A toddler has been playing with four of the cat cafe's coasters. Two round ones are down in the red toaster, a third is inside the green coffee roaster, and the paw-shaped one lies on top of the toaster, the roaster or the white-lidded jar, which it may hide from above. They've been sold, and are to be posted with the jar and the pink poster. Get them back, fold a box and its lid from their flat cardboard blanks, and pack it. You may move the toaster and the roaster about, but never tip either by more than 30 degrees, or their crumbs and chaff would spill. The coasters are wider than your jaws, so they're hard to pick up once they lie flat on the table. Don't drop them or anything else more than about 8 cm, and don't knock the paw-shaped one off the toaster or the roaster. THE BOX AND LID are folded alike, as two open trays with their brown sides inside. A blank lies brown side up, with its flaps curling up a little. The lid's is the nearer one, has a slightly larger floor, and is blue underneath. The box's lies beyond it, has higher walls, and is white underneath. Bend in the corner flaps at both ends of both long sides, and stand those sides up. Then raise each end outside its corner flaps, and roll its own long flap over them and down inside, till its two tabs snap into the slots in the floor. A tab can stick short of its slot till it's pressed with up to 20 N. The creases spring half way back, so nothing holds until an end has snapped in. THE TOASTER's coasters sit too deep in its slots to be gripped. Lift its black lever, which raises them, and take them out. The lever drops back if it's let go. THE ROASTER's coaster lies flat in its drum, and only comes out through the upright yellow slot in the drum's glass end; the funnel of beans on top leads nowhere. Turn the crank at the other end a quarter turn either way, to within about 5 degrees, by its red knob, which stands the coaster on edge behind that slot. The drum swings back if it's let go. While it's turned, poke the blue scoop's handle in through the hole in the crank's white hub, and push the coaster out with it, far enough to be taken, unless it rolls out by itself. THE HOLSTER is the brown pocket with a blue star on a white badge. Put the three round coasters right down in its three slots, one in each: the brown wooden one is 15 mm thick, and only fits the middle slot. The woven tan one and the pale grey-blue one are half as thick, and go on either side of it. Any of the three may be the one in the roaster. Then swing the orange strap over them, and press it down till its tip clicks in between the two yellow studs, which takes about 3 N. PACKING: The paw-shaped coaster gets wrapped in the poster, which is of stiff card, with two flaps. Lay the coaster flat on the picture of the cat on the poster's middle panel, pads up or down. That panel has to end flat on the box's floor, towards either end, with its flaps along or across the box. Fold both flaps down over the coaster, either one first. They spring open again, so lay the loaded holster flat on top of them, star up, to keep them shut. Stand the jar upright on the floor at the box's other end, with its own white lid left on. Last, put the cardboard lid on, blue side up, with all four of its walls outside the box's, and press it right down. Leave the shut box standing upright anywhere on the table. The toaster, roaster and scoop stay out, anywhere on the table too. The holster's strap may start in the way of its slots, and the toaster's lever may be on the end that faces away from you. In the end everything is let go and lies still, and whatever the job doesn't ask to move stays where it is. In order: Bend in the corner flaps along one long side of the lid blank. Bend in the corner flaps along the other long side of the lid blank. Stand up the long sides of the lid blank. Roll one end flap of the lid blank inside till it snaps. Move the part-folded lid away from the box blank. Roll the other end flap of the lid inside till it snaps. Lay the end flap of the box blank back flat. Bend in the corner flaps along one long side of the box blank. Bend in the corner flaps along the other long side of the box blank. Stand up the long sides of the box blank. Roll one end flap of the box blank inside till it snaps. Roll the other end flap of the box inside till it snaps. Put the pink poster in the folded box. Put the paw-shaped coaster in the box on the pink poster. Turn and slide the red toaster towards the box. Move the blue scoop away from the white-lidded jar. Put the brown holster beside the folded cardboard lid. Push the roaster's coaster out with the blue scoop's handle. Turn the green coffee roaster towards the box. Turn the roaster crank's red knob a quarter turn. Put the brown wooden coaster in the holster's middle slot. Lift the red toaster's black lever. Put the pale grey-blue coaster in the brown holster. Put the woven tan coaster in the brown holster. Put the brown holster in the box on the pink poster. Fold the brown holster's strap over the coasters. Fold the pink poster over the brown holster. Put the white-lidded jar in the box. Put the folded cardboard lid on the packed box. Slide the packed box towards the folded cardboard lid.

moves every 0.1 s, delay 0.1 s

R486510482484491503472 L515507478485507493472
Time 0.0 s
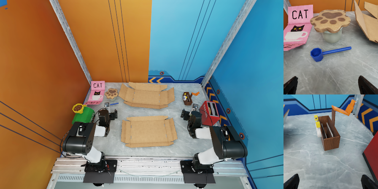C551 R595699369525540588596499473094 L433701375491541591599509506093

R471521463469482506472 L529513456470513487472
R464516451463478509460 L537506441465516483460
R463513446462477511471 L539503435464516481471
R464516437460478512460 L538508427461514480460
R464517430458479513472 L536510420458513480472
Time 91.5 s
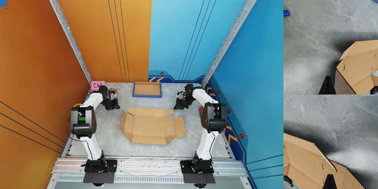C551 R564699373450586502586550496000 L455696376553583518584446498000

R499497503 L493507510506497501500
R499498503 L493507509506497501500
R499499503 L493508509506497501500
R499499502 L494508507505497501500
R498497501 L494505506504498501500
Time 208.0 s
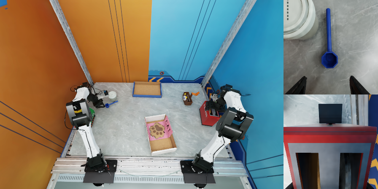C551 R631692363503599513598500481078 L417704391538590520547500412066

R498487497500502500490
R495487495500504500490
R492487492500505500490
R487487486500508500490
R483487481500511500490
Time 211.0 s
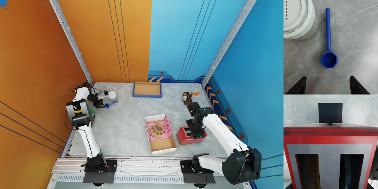C551 R583691320511599499513498401078 L417704391538590520547500412066

R503500501503498498490
R503499501503498498490
R503499501502498498490
R503499501502498498490
R503499502502498498490
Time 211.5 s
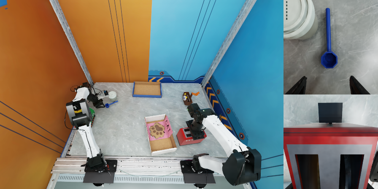C551 R583692319511599499513498401078 L417704391538590520547500412066

R503498502502498498490
R503498502502498498490
R503499502502498498490
R503499502502498498490
R503498502502498498490
R503499502502498498490
R503499502502498498490
R503499502502498498516 L506508502500499500500
R503499502502498498516 L511516505500497500500
R504482497499498497514 L514521506
R505465490495497497500 L512521509
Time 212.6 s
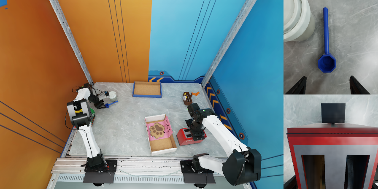C551 R583692320512599501513499401092 L419708391539590519547499411066

R502450497497493500500 L507520512
R500446504499489502500 L504523512
R499450533508475504495 L501520508
R499454558517464506495 L500519504
R503470575524455503490 L499517501497498500500
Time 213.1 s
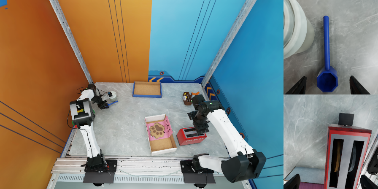C551 R583674328510599510524507403089 L423711394538589523547503412066

R505484584529450500493 L498517500496498500500
R507503585532449493491 L498517499496498500500
R508515587536450489495 L498516499496498500500
R510523584538451482500 L498515499496499500500
R514520586542451477500 L498515499496499500500
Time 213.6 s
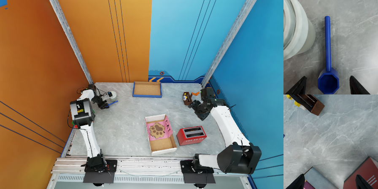C551 R590677353500591541567530432077 L423712394538589524547503412066

R517515585545453469500 L498515499496499500500
R520511583547454464500 L498514499496499500500
R520511570543460463500 L498513499497499500500
R520509561539465463500 L498511499497499500500
R513500544529476473500 L498507500
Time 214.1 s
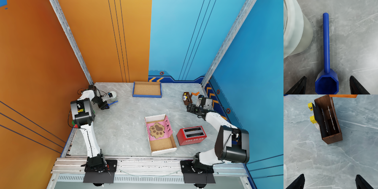C551 R600698374499573569597518482077 L423714394539590522547501412066

R507492532521484482500 L498506500
R502481523516490490500 L498506500
R500481517512493494500 L498506500
R499487511508495497500 L498506500
R498491508505495498500 L498506500
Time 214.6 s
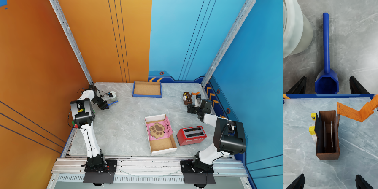C551 R603700381501561579600501498077 L423714394539590522547501412066

R497493507505496499500 L498506501
R497493506504496499500 L498504501
R497493506504496500500 L498501501
R497494506504496500500 L498498501
R497494506504496500500 L498498501
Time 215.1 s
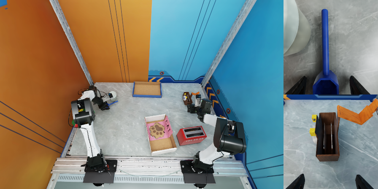C551 R603699381502560580600500498077 L423716394539590520548499412066

R497494506504496500500 L498498501
R497494506504496500500 L498498501
R498494506504496500500 L498498501
R498494505504497499500 L498498501
R499495504503498499500 L498498501
R499496503 L498499501
R499497503
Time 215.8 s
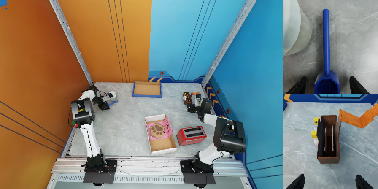C551 R603698382500559581600500500077 L423716394538590521548500412066

R498497502
R498497502
R498497502
R498498502
R498498502
R498498502
R498498502
R498498502
R499498502
R499498501
R499499501
R498499501
R499498501
R499499501
R499499501
R499499501
R499499501
R499499501
L501500500500500500460
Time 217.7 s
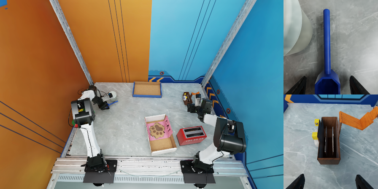C551 R603698383500558582600499501077 L423716394538590521548500412066

L501500500500500500460
L500500500500500500460
L500500500500499500469
L500500500500500500470
L500500500500500500470
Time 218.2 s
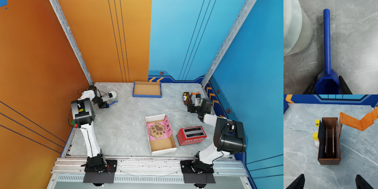C551 R603698383499558582600499501077 L423716394538590521548500412032

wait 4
L501481503502494501490
L502462506504489501490
L513459492506469500490
L524456478509452499490
L533462459509440498490
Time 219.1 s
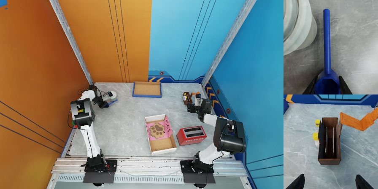C551 R603698383499558582600499501077 L425712391534591524562498421032

L532467460510434498490
L524477465510430498490
L518484464509427498490
L514489471507426499490
L513492476506426500490
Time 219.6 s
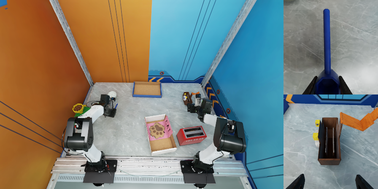C551 R603698383499558582600499501077 L442706367508592539598500480032

L513492482506426501490
L512493479506427502490
L515491488507430503490
L518491494507433503490
L514500501507449502490
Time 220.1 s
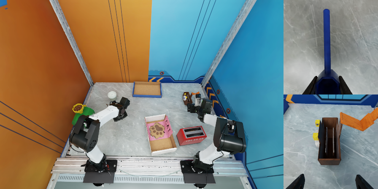C551 R603698383499558582600499501077 L456705361477592533584501554032

L509510503507465501490
L495519496504480502490
L489523494501490503490
L490519495501495503490
L492518495501498502490
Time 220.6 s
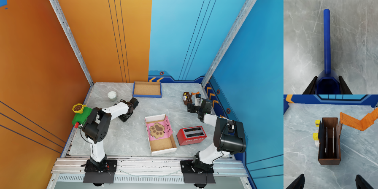C551 R603698383499558582600499501077 L462711362468591526561499579032

L493511498
L494506498
L494503499
L493503497
L492503496500499503490
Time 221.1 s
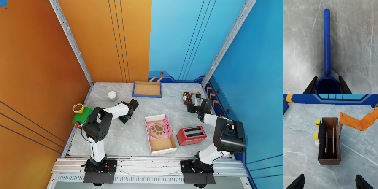C551 R603698383499558582600499501077 L462714362469591526561498579032

L492503496500499503490
L492503496500499503490
L492503496500499503490
L492503496500499503490
L492502496500499503490
L492502496500499503490
L493502496500499503490
L493501497
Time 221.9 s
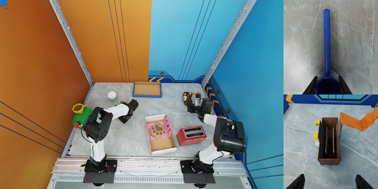C551 R603698383499558582600499501077 L462714362469591526561498579032

L493501497
L493501497
L493501497
L493501497
L494500498
L495499500
L497499500
L498499500
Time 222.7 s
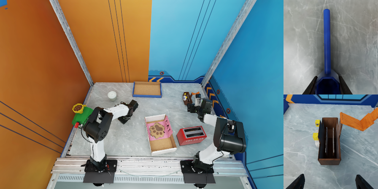C551 R603698383499558582600499501077 L460715361467591526560500580032

L498499500
L499498501
L499498501
R499505509 L499498501500499500530
R497511518 L499498501500499500530
R498514524 L497478499499501500526
R499508529 L496457497497502500500
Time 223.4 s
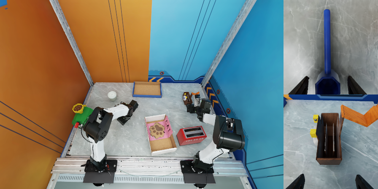C551 R603703384499560580600500502077 L460715361466591525560500580060

R500501530504502499500 L491442498495507498500
R501499531505502500500 L488432500493512495500
R501496523505502500500 L473432497489519492512
R501494515504502500500 L461436493484526491512
R501490509503502500500 L454438491485529490515
